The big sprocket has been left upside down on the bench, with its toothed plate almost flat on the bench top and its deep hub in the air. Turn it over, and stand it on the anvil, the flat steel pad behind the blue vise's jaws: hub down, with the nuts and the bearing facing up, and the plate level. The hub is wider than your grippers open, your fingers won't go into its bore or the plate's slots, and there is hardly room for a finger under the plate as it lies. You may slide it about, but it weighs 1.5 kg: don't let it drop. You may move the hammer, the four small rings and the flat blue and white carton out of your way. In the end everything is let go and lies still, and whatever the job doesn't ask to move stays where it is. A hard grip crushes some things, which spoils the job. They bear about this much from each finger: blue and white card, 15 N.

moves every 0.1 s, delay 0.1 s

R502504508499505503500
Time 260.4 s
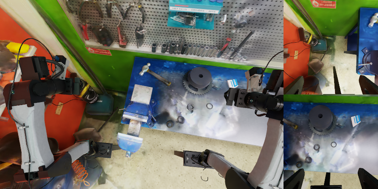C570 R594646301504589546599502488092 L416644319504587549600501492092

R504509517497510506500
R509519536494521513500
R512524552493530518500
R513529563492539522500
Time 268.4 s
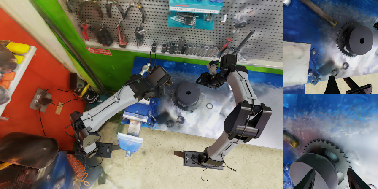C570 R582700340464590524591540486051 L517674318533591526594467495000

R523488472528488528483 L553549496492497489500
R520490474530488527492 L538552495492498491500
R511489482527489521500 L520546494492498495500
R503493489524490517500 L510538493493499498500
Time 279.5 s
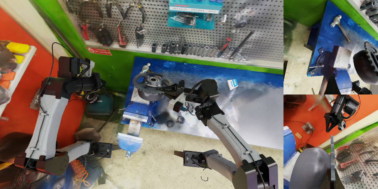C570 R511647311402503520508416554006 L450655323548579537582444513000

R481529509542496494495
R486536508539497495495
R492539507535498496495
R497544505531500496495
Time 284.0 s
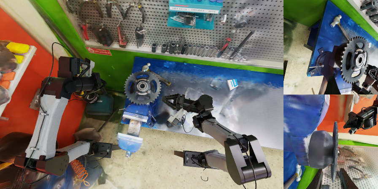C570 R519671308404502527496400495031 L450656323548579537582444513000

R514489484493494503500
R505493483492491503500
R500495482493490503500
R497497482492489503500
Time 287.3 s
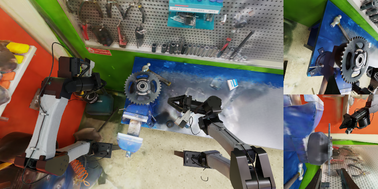C570 R525667304403501525499400501034 L450655323548579537582444513000

done
